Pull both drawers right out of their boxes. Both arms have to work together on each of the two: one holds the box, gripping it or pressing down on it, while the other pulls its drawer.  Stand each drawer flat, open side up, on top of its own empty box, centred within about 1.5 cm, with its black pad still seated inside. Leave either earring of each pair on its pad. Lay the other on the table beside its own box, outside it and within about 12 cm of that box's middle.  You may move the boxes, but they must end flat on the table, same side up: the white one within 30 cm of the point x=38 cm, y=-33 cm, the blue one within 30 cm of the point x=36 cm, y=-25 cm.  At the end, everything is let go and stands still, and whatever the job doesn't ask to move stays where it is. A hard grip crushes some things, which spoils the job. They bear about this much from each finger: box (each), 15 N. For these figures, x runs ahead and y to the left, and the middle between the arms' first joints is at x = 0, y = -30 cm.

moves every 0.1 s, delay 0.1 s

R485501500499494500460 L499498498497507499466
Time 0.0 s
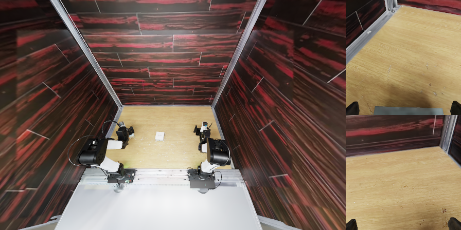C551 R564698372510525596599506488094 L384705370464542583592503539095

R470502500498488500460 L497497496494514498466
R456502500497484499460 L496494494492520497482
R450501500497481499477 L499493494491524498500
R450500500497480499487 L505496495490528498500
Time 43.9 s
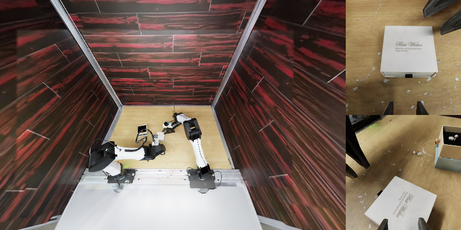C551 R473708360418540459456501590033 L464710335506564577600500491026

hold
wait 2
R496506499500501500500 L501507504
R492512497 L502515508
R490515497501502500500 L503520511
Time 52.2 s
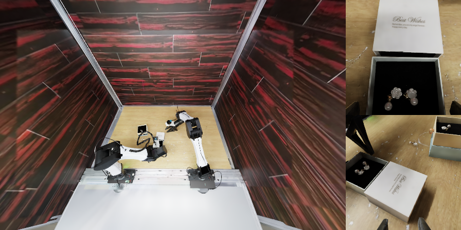C551 R480708365419543461457501590033 L465717330505571571600497496094

R508479504499501504500 L501515503487502503500
R508479506499502504500 L502513505487502503500
R509480505498502503500 L502513504487502503500
R506481503498502503500 L502513501489503503500
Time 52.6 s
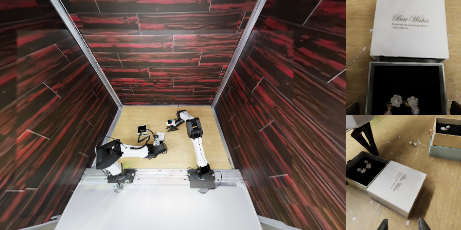C551 R482707366419543461457501590033 L465718333503576565600498497094

R504482502498501503500 L502513497491503502500
R502483501498501503500 L502513495493503502500
R502483501498501503500 L502512496494503502500
R501484501498502504500 L502511497495503502500
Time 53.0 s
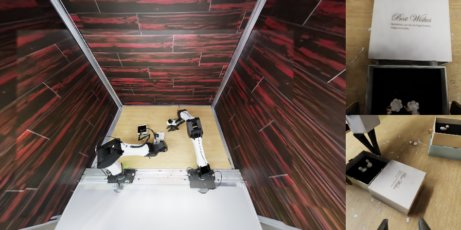C551 R482706366419543461457501590033 L465718333503579561600499497094

R501484501498502504500 L502510498495503501500
R501485502498502504500 L502508499496502501500
R500485502499502504500 L502504500
R499488501500501503500 L502502500
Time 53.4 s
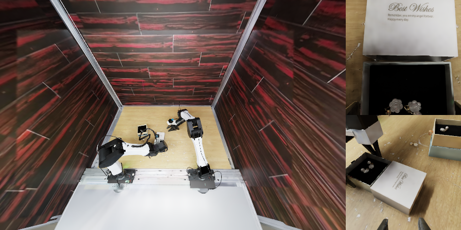C551 R483705366418542460457502590033 L465721333503581558600500495094

R498493500
R498494500
R499496500
R499496500
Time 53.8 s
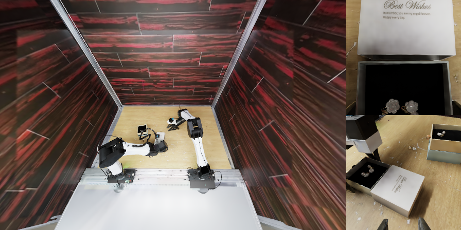C551 R483703366417540461458503591033 L465721332503582557600500494094

R499497501
R499497500
R499497501
R500497501
R500497501
R500498501
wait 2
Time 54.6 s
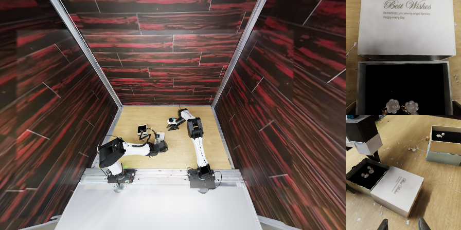C551 R483702366417540461458502591033 L465721332503582557600500494094

hold
hold
L500499500501500500479
L500499500501500500479
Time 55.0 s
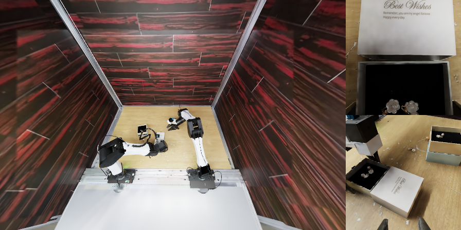C551 R483702366417540461458502591033 L465721332503582557600500494089

L500500500501500500488
hold
L499499498
L499497497
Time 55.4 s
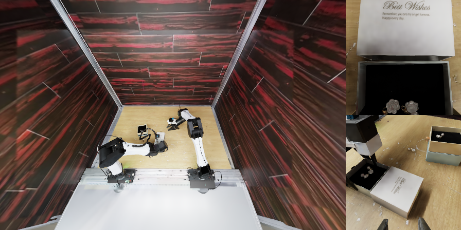C551 R483702366417540461458501591033 L466721333504582557600500494074

L499485496
L498472497
L498458498
L501446500
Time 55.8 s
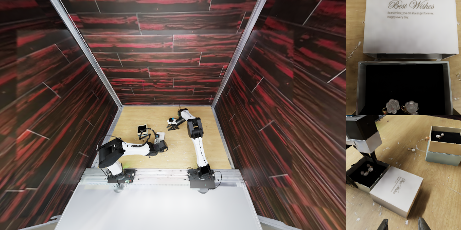C551 R483702366417540461458501591033 L464719332502582557600502494074

L502455513
L499471523
L497489532499501502500
L497498536498503503500
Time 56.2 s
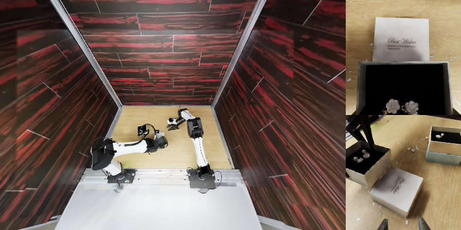C551 R483702366417540461458501591033 L466707337504581559600498496074

L502502525498505502500
L508501521498506500500
L511498519499506498500
L512497522500505497500
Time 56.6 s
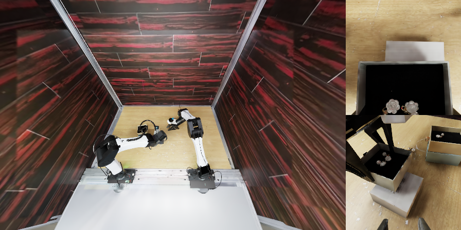C551 R483702366417540461458501591033 L464708346500582558600503496074

L510497520500504497500
L510497513500504497500
L510499508500504497500
L510502505500503497500
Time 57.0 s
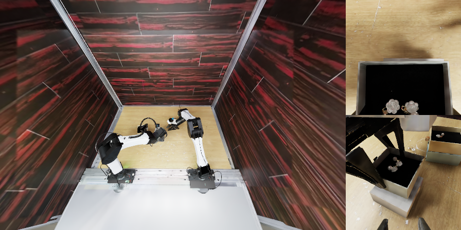C551 R483702366417540461458501591033 L464709351501582558600503495074

L509504504500503497500
L508506504499502497500
L507506503499502497500
L505507502499502498500
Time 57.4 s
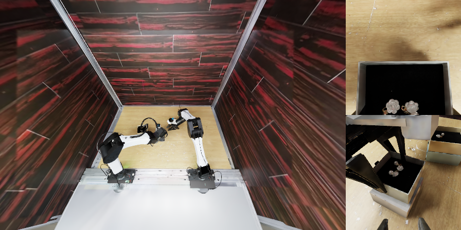C551 R483702366417540461458501591033 L465711352502581558600502494074

L505505501499502498500
L504504500499502498500
L503503499
L503503498
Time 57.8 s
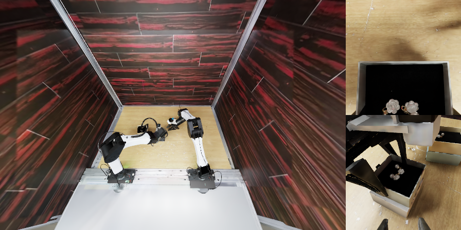C551 R483702366417540461458501591033 L466711353503581558600501494074

L502503498
L502503498
L501503498
L501502499
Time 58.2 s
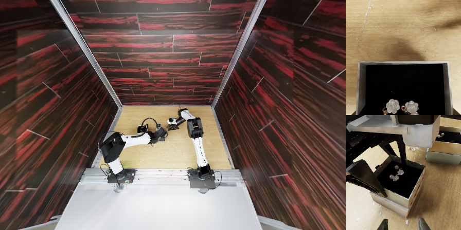C551 R483702366417540461458501591033 L466712353504582558600501493074

hold
hold
hold
hold
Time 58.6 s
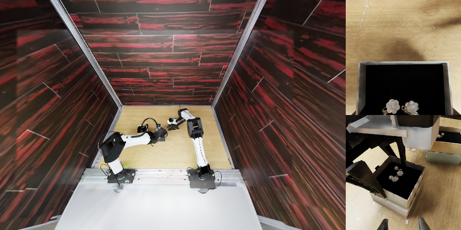C551 R483702366417540461458501591033 L467712353505582557600500492074

R500500500499500500494 L500500500500500500514
R500500500499500500495 L500500500500500500514
L500498500500500500509
R500501498 L500496500
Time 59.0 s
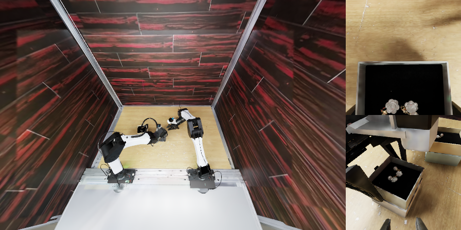C551 R483702367417540462458500591028 L467712353505582557600500492087

R500502498 L499487500
R500502498 L499478500
R502493494501504493500 L500468500
R503485489505507486500 L502458502
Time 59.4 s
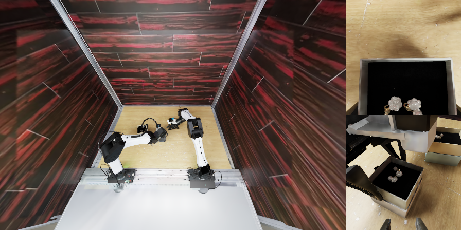C551 R483702367417540462458501591028 L466712352503583556600502492088

R511484483509510480500 L503451493509500497500
R515481485514511479500 L501450483514500497500
R508491489514511477500 L498453475519499498500
R500503494512512475500 L497458470522498499500
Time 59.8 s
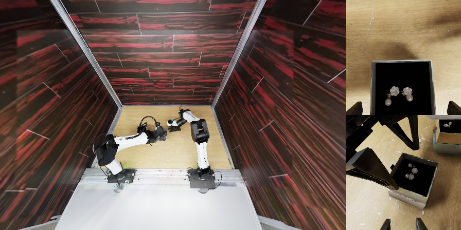C551 R488697358423556470466504594028 L467701349507579561599500490088

R482509501510513474500 L495468470520496499500
R470508505509514474500 L495475470518494498500
R466505510509514476500 L495479472508494497500
R470501513509515480500 L494483474499493498500
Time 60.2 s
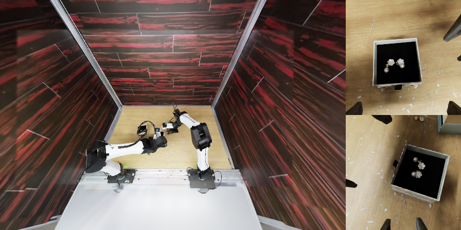C551 R482699354439576478473506596028 L468696337508570571599502486088

R475497517509514484500 L492484478494493499500
R485499517507512489500 L493484486495494498500
R489504514506510490500 L495487485494496498500
R492510509504508491500 L496490483493498498500
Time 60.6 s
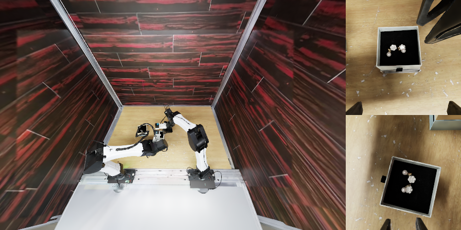C551 R475697355451586489483503598028 L467695331505573568600503490088

R491512506503507491500 L499488483493498498500
R490510505503506493500 L500487485494498497500
R490508507503505494500 L500487486494498497500
R491507507504505495500 L499489486494498498500
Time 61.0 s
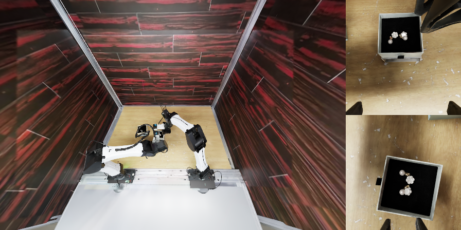C551 R473700355459591491488504599028 L466695327503578563600503491088

R490507507504505495500 L500489487494499498500
R491506505503504495500 L500489488495499497500
R491504506503503497500 L500489491497499498500
R493503507503502499500 L500489494
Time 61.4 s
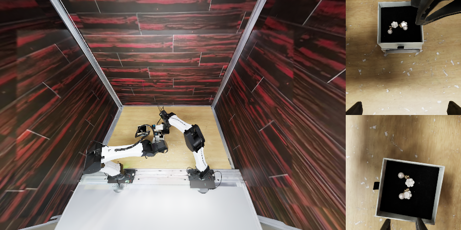C551 R472702355464593493491504600028 L466695325503581558600503491088

R495502507503502500500 L501488496500499497500
R494502507503502501500 L501488497501499497500
R494502507503501501500 L501488497501499497500
R494501506503501501500 L501488497501499497500
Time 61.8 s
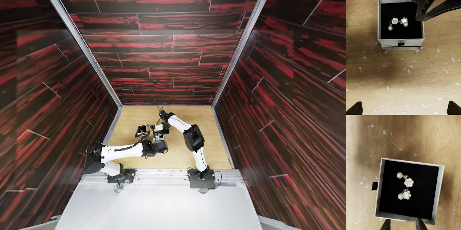C551 R472702355465594494493504600028 L466695324503582557600503491088

R494501505 L501488499501499497500
R495499504 L500490500
R497499503 L500495500
R499499502
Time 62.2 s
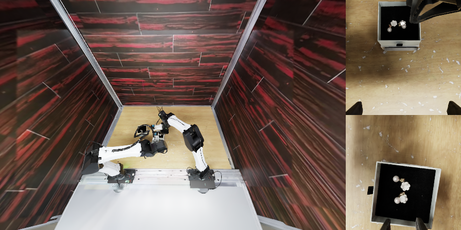C551 R471703356465594496493502600028 L466692323505582558600500492088

hold
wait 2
R495505496
R491509494
R491510493
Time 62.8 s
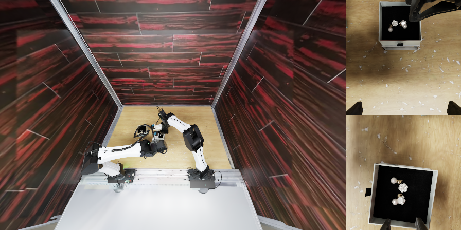C551 R470703356464593496493501600028 L466692323505582557600500492088

R495514494
R500516496
R502517496
R503517496
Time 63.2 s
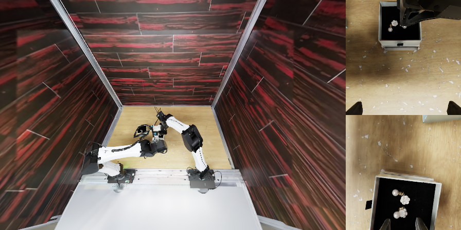C551 R467705356464593497493500600028 L466692323505582557600500492088

R503516496
R503514496
R503515496
R503515496
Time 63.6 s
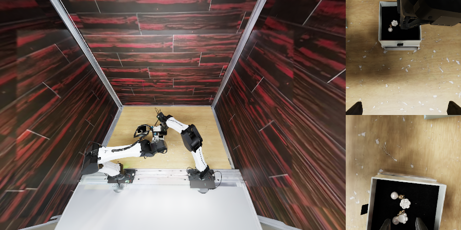C551 R467707356464593497493500600028 L466692323505582557600500492088

R503513495
R503510495
R503508495
R503507495
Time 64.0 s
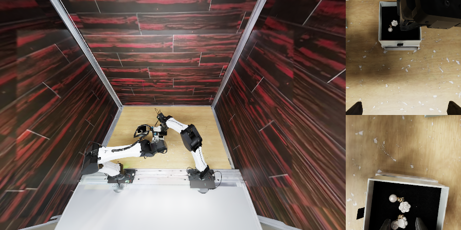C551 R467709356463593497493500600028 L466692323505582557600500492088

R504507495
R504508494
R503506495
R502504497
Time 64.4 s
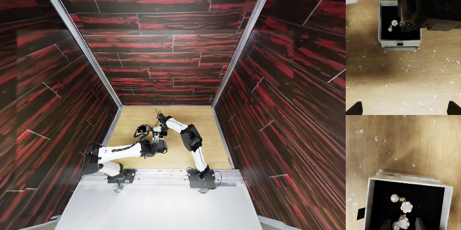C551 R468710355464593497493501600028 L466692323505582557600500492088

hold
hold
hold
R500500499500500500485
R500500500500500500485
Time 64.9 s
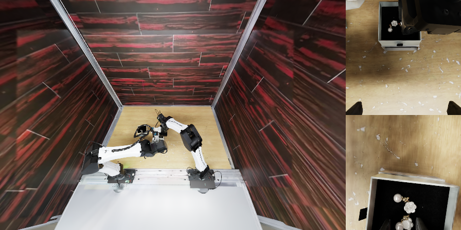C551 R468711355465593496493502600024 L466692323505582558600500492088

R500500500500500500492
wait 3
R500486500
R500473500
R501460501
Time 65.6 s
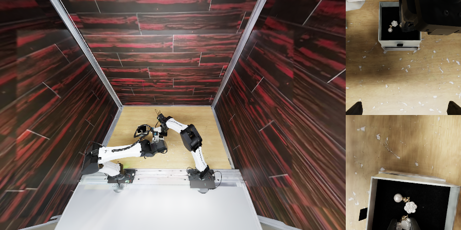C551 R468710355465594496493502600016 L466692323504582558600500492088

R503451501
R517462499
R532471497
R542480496
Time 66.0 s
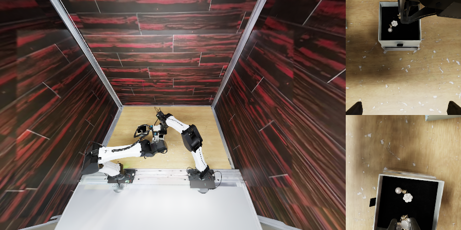C551 R469703355465594495493503600016 L466692323504582558600500492088

R547485499
R540496499502498503500
R532503499502497503500
R518513499503496504500
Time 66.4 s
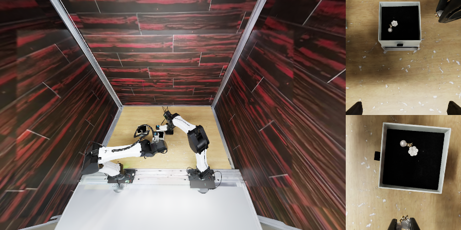C551 R483703353468595494496505600016 L466692323504582558600500492088

R506518503504496505500
R499520505504497506500
R495519507505498506500
R495515508504498506500
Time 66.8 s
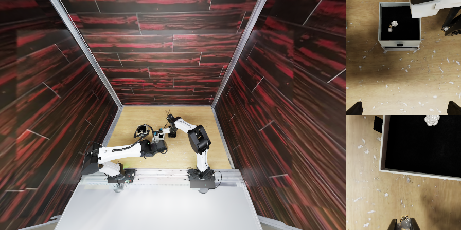C551 R488712352468595494494505600016 L466692323504582558600500492088

R496516507503499505500
R497514506502499504500
R497513505501499504500
R498511505501499503500
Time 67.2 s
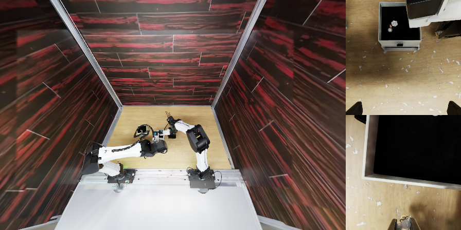C551 R487718352467594496494502600016 L466692323504582558600500492088

R498509504501499503500
R499507503501499503500
R499507503500499503500
R499507502500499503500
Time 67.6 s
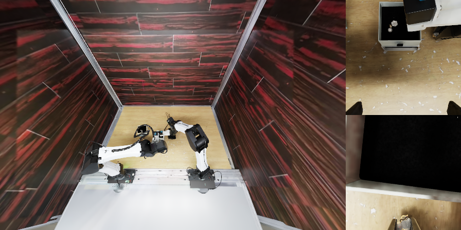C551 R487722353466594496494502600016 L466692323504582558600500492088

R499507502500499503500
R500505501
R500502502
hold
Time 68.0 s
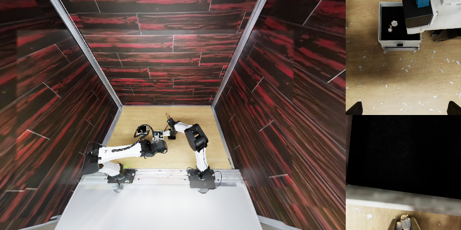C551 R487724353466594497494501600016 L466692323504582558600500492088

hold
hold
R501500500499499502511
R501500500499499501511
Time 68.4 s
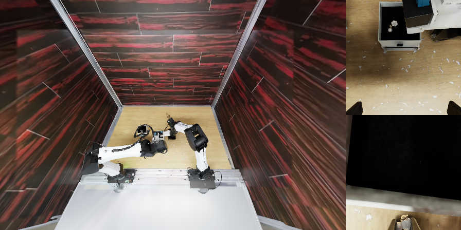C551 R486724353465594497494501600017 L466692323504582558600500492088

R501500500499499501507
hold
R500490499
R500480499
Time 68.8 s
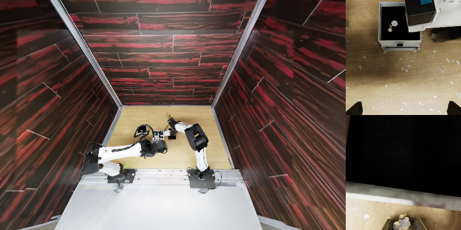C551 R486724354463593496493501600025 L466692323504582558600500492088

R505471499
R509461501
R512454503
R513449503504500502500
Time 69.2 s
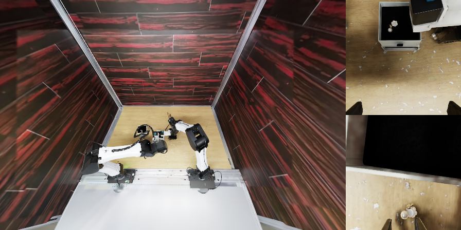C551 R490720352466594493493505600025 L466692323504582558600500492088

R512449502504500502500
R512451500503499501500
R508462499
R504473499
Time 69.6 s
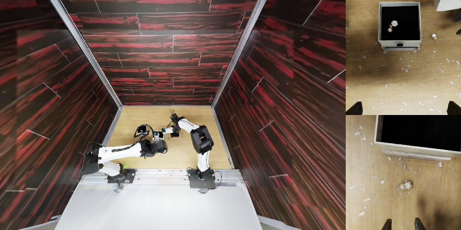C551 R493710353465594495493503600025 L466692323504582558600500492088

R501481498
R500484500
R499483502503500502500
R498483503503500502500
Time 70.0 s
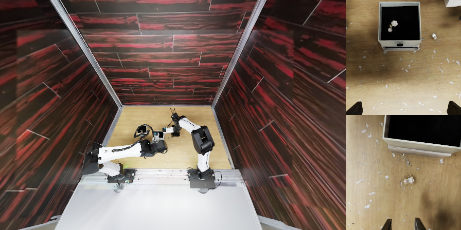C551 R494708352466594493492505600025 L466692323504582558600500492088

R498484503503500502500
R498488504503500502500
R499494501
hold
